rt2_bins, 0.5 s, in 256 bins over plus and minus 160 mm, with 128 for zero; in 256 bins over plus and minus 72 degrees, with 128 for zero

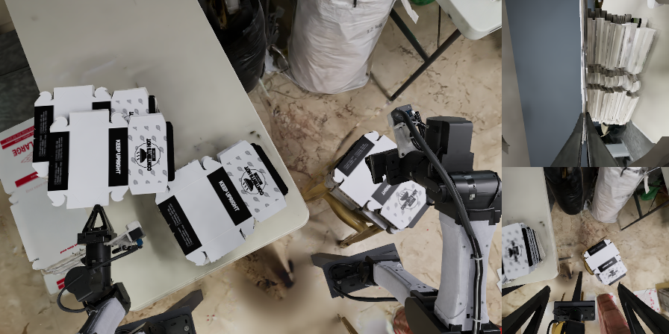R 266 -357 306, 48 -1 -88, 0 -100 1, 92. L 360 340 150, 99 -16 -6, -5 5 -100, 2. Camera 165 -19 1028, 22 -5 -97, -28 -96 -1

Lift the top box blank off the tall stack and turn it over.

0 128 128 128 128 128 128 0 116 130 128 128 128 128 255
